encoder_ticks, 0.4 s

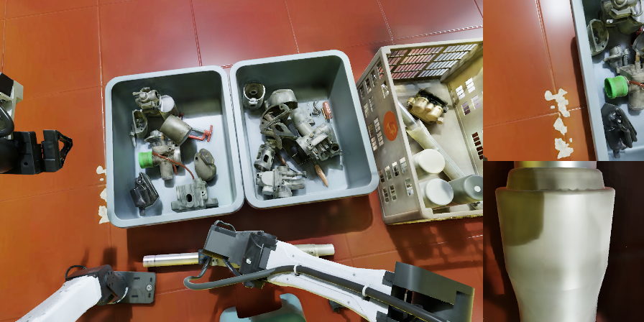R joints 73 99 58 -44 -2 -20, 79 -14 15, -3 10 -99, 100 7 -2, 33. L joints 13 74 95 -83 7 12, 268 352 296, 48 -1 -88, -1 -100 1, 91. Camera 102 -10 784, 27 2 -96, 2 -100 -1
2882,3179,2706,1549,2020,1818,33,2194,2893,3126,1108,2128,2183,91

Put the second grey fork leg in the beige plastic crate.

2884,3152,2766,1500,2026,1820,0,2194,2893,3126,1108,2128,2183,91
